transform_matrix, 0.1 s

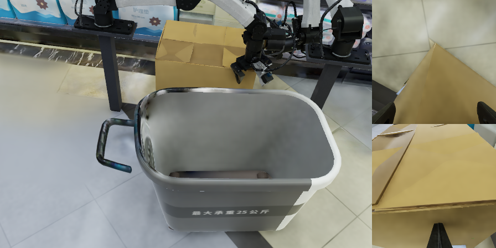R 209 -170 243, -4 93 -35, 99 -1 -14, 0. L 42 -133 244, 4 -5 -100, -60 80 -7, 94. Camera -1044 0 1203, 64 6 -76, 14 -99 4
right matrix: 0.130 0.991 -0.041 0.209 0.357 -0.008 0.934 -0.170 0.925 -0.136 -0.355 0.243; gripper: 0.000
left matrix: -0.801 -0.598 0.040 0.042 -0.599 0.799 -0.054 -0.133 0.000 -0.067 -0.998 0.244; gripper: 0.094

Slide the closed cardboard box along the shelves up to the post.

right matrix: -0.010 0.991 -0.136 0.213 0.207 0.135 0.969 -0.140 0.978 -0.019 -0.207 0.263
left matrix: -0.793 -0.609 0.038 0.044 -0.605 0.793 0.070 -0.095 -0.073 0.033 -0.997 0.233
